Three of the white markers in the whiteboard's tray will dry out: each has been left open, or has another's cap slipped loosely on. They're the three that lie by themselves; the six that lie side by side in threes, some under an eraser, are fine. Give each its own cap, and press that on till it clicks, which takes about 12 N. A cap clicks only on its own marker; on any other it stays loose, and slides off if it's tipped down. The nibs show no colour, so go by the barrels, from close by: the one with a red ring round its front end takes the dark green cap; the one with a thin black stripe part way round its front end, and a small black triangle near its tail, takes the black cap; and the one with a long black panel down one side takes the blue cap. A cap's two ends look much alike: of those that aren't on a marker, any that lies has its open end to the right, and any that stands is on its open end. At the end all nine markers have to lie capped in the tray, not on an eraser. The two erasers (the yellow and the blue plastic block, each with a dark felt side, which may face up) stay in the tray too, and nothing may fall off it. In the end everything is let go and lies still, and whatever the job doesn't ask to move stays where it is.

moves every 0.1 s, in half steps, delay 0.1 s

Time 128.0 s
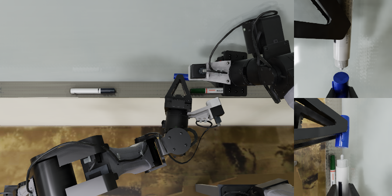C573 R543656309461588529504470595016 L526657311515497599512599502017

R494494503503500506490 L527486493
R491494504503498506490 L530484492503506499490
R491494504503498506490 L529484494503502502490
R492494502503498506490 L529484494502498504490
R489494503503498506490 L526484495501496505490
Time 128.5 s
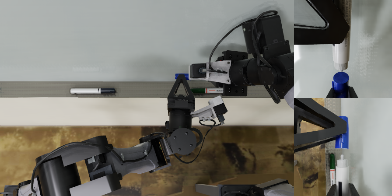C573 R544656309462588529505471595016 L527658311510497599511599502017

R489494503503496506490 L523484497501492505490
R491494504504496505490 L515488497501496505490
R486492504505494507490 L519488495503504502490
R490494506505496503490 L510492499
R492494507505496503490 L508492498
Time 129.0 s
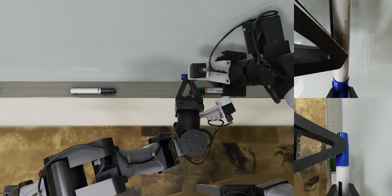C573 R542655309459587528505472596016 L530656310507497600508600503017

R493494505505496503490 L510492499
R493494505505496503490 L510492499
R493494505505496503490 L510492499
R493494505505496503490 L510492499
R493494505505498503490 L510492499
R493494505 L510492499
R494494506 L510492499
R497496505 L511492497
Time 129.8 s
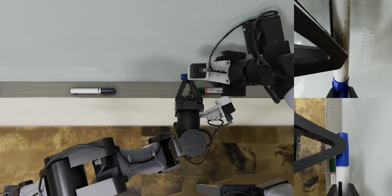C573 R542655309458586528505471596016 L530656310507496600507600503017

R497496505 L511494497
R498496503 L511494497
R498496503 L511494497
R475486499503492511490 L536488482502520497490
R453478498505484519490 L564482466504536498490
R453476498504486521490 L565482464505536496490
R430466496506478529490 L589476450505550496490
R409458493507472539490 L614470435507566495490
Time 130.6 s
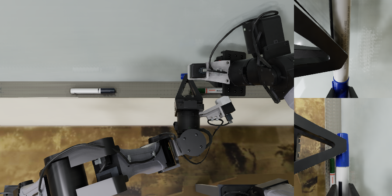C573 R542655309458586529504470595016 L530656310507496600507600504017

R407456492509470540490 L617470434507566495490
R411458494507472539490 L613472434507564495490
R411458494507472539490 L612472436507564495490
R411458494507472539490 L612472436507562495490
R411458494507472539490 L612472436507562495490
R430466496508478530490 L589476447505550496490
R448474498506484522490 L564482461505538496490
R448474498506484522490 L565482459505538496490
R463480499504488516490 L548486470502528497490
R475486499503492511490 L534490478502520497490
R484490500503496506490 L523492484501514498490
R486490501503496506490 L521492484501514498490
R492494502502498504490 L513494489499510497490
R499496502502500501490 L507496492499506497490
R503498502501502498490 L500498496499502497490
R507500504 L497500498499500497490
R510500503500504496490 L490500501498496499490
R512502503500506493490 L486502504498494499490
R517504503501506491490 L480502507497492498490
R519506504499506490490 L477502507497490498490
R519506504499506490490 L477504507497490498490
R517506503501506491490 L477504507497490498490
R519504504501506491490 L477504507497490498490
R519506504499506490490 L477502507497490498490
R517506503499506490490 L477502507497490498490
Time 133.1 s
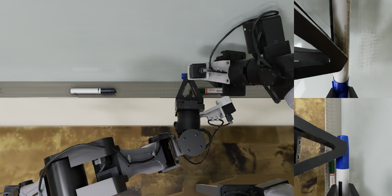C573 R542655309457586529504470595016 L531656310508496600507600504017

R517504503501506491490 L478502506498490499490
R517504503500506493490 L479502504497490501490
R515504502500506493490 L479502504497490501490
R515504502500506493490 L480502502499490502490
R513504501500506493490 L483502502499492502490
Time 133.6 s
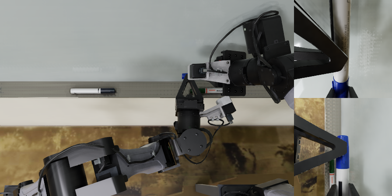C573 R542655309458586529504470595016 L531656310509496600508600503017

R513504501499506495490 L484502500499492502490
R512504500499504495490 L484502500499492502490
R512504500499504495490 L484502500499492502490
R512504500499504495490 L484500500499492502490
R512504500499504495490 L486502501499492502490
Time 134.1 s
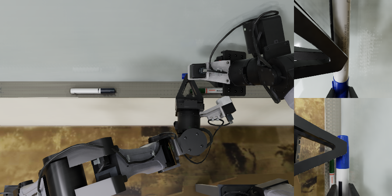C573 R542655309458586529504470595016 L531656310509497600508600503017

R512504500499504495490 L486502501499492502526
R512502500499504495490 L486502501499492502526
R509502501 L486500501500494500520
R494498494 L506492501
R489496491495498509490 L515488502502508497500
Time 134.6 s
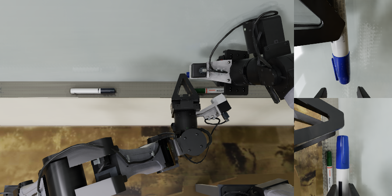C573 R545656311465588532505468595016 L527658310501498600506600502041

R489496491495498509490 L516488500502510497500
R489496491495498509490 L513488489502508497500
R489496491495498509490 L513490478502508497500
R491498492496498507490 L510494450502506497500
R493498496 L506500427501506498500
R497500498 L480502431
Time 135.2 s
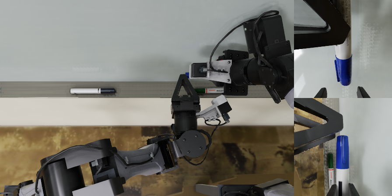C573 R544655310462587530505469595016 L527657308503497600507600502041

L450498450
R487516499506498501490 L420494474
R474530501513498501490 L412492484500496496500
R465540500517496503490 L420492483501498494500
R450556494521494503490 L421494484500498493500
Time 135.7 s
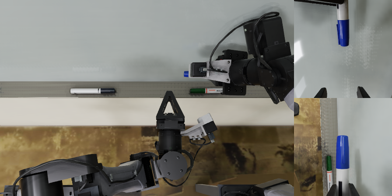C573 R543657311460586533507467594016 L516657299505498600504600502041

R437556493529494503490 L420498483500500493500
R435552497534494501490 L422500482500500493500
R434548506533496503490 L422500482498500492500
R436546514530498504490 L422502482498500492500
R438546515529500503490 L424502483498500492500
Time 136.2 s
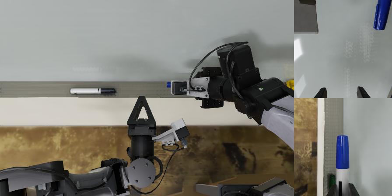C573 R531670309455579540503456590016 L497655295505499600506600501041

R438560515520500502490 L432508486
R439574513513500501490 L441512486
R445572512509500501490 L451512488
R450564510508500502490 L470510492
R457556510508500502490 L489506496
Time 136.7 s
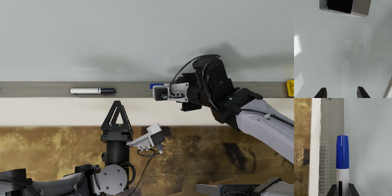C573 R520681312451576544503452587016 L484655293505499600507600500041

R465548508507500500490 L499506497
R478548499501500498490 L501506498
R486546492498500496490 L501506498
R493538489 L501506498
R494534487495498497490 L501506498
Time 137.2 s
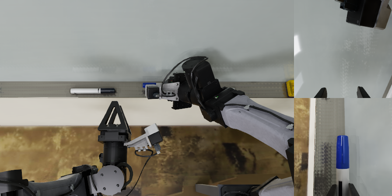C573 R516688316450574544505452587016 L484655293504499600507600500041

R494532487493498496490 L501506498
R493534484493498496490 L501506498
R490530485493496496490 L501506498
R491526488494496499490 L501506498
R490524489494496499490 L501506498
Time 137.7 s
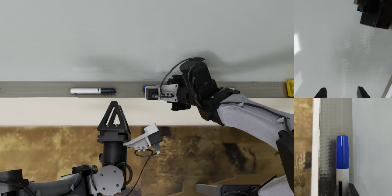C573 R516692315451577541504455589016 L483655293504499600509600500041

R492522490494498499490 L501504498
R492516490
R491512488
R492512486
R494512487
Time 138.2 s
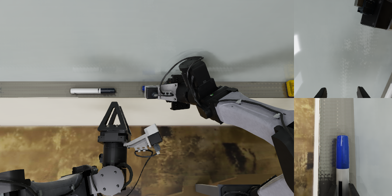C573 R516694315450577539505457590016 L483656293504500600508600500041

R494512487
R497512489
R497512489
R499512490
R502512489
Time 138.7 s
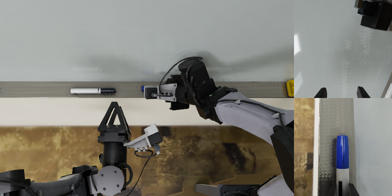C573 R515694315450577540504456590016 L483656293504500600508600500041

R503512490
R505512491
R505510491
R507510492
R507510492
R507510492
R507510492
R507510492
R507508492498500496514
R507504492498500496509
R508500491498500496511
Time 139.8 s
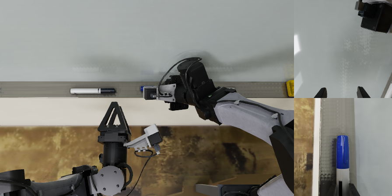C573 R514694316449576541504455589026 L483656293504500600508600500041

R509496489
R507484488502500497500
R505472487509498496500
R505456484514498496506
R505442487515500497506
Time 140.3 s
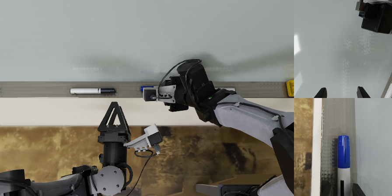C573 R515694314450576541504455589029 L483656293504500600508600500041

R504416481519500499511
R501394470520500502509
R497368466521500503505
R497356466520502505500
R499370469516504505500
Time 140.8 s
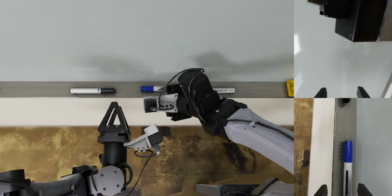C573 R514682306451575545500449586041 L483656293504500600508600500041

R502384476514506504500
R502408497513506505500
R501426510512506507500
R499436518511506509500
R495436520513506510500
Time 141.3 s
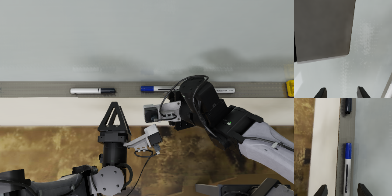C573 R515674299453576545498448586041 L483656293504500600508600500041

R490432524516504512500
R489430526517504515500
R490438522515502514500
R494456515511502509500
R497480510506502506500
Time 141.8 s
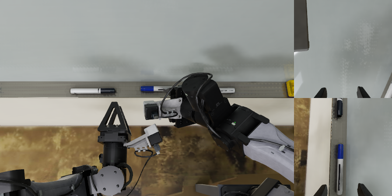C573 R515667301452572549501444583041 L483656293504500600508600500041

R499494506
R500498504
R498498503
hold
hold
hold
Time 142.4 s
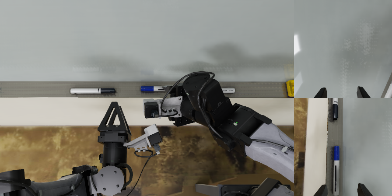C573 R514665301450571550502443582041 L483656293504500600508600500041

hold
R503504499
R503504499
R503506499
R503506499
R503506499
R503506499
R503506499
R503506499
R503506499
R501506498
R502506497
R501504498
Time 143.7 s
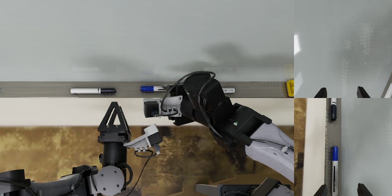C573 R514665302450570551503443582041 L483656293504500600508600500041

hold
hold
hold
hold
hold
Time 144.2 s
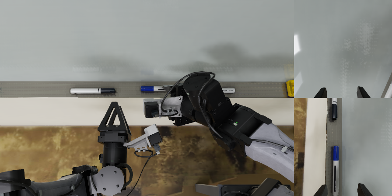C573 R514666301450570551503443582041 L483656293504500600508600500041

hold
hold
hold
hold
hold
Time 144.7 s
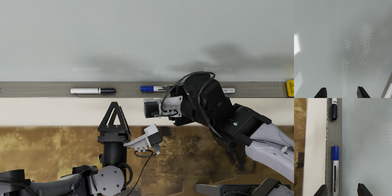C573 R514666301450570551503443582041 L483656293504500600508600500041

done
